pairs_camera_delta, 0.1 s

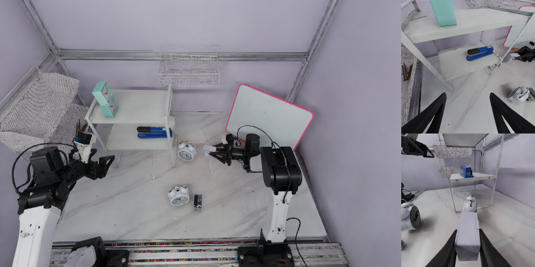R 59 81 941, -97 -11 20, 22 -72 66, 32. L -346 76 712, 31 -33 89, 93 28 -22, 75. Camera 879, 1 -64 -77

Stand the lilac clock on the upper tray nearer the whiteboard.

R: position x=+43 y=-33 z=-51 rotation rx=-0.8 ry=+6.5 rz=+6.3 grip=-32 | L: grip=+1
